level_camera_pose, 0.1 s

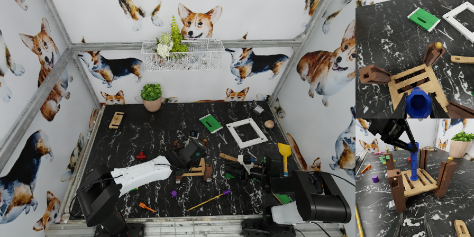R 220 792 370, -93 17 31, 32 0 95, 30. L 54 741 423, 24 69 68, 95 -2 -32, 28. Camera 891, -1 76 64, 100 1 0
R555698342407517531532500595030 L514685356524569568595498468028

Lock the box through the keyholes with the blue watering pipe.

L514685356541570559583499444000
